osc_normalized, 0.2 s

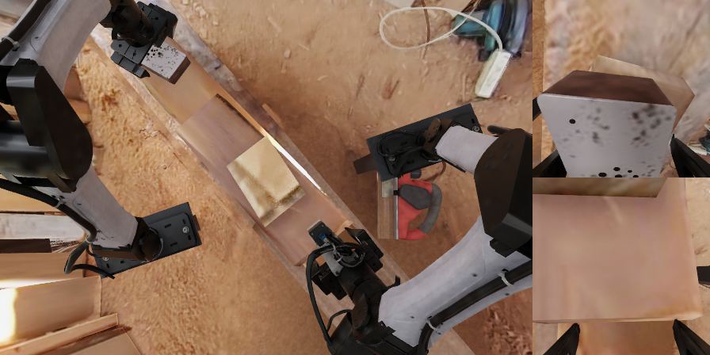R -126 -48 39, 45 13 -89, 34 -94 4, 83. L 362 159 43, 0 0 -100, 64 -77 0, 88. Camera 3 13 717, 6 2 -100, -33 -94 -4

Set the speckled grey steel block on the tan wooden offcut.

[-0.013, 0.002, 0.000, 0.007, 0.020, 0.003, -0.80, 0.000, 0.000, 0.000, 0.000, 0.000, 0.000, -0.93]
